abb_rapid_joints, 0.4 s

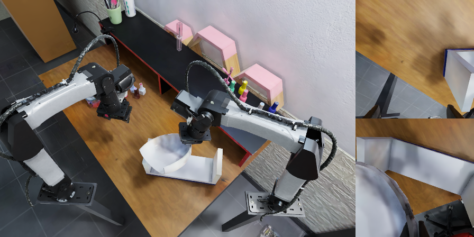R joints 63 102 95 -71 -5 53, 160 -57 289, 2 23 -97, 18 -96 -23, 10. L joints -38 97 88 -79 -2 -30, 249 212 276, 4 1 -100, -13 -99 -1, 70. Camera -174 -31 965, 54 2 -84, 5 -100 1
T_ROB_R: MoveAbsJ [62.8,101.7,95.1,-70.6,-4.7,53.4], vmax, fine, tool0;
T_ROB_R: g_MoveTo 9.9;
T_ROB_L: MoveAbsJ [-38.0,97.3,88.4,-79.4,-2.0,-30.2], vmax, fine, tool0;
T_ROB_L: g_MoveTo 69.9;

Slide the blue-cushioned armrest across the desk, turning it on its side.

T_ROB_R: MoveAbsJ [64.8,91.4,89.7,-77.2,-9.2,58.8], vmax, fine, tool0;
T_ROB_R: g_MoveTo 0.0;
T_ROB_L: MoveAbsJ [-43.6,106.6,94.5,-80.3,1.0,-35.7], vmax, fine, tool0;
T_ROB_L: g_MoveTo 69.5;
